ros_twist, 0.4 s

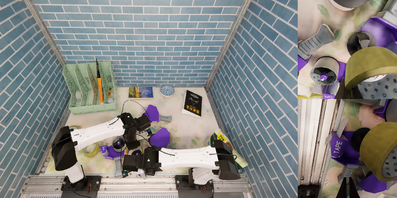R 61 -42 131, 24 8 -97, 91 33 25, 5. L 167 35 122, 0 2 -100, -91 -41 -1, 8. Camera -124 -48 880, 64 -1 -77, -1 -100 1

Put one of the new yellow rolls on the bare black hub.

right_twist: {linear: {x: 0.000, y: 0.000, z: 0.000}, angular: {x: 0.00, y: 0.00, z: 0.00}}
right_gripper: {position: 0.004}
left_twist: {linear: {x: 0.009, y: -0.022, z: -0.039}, angular: {x: 0.00, y: -0.03, z: -0.01}}
left_gripper: {position: 0.000}
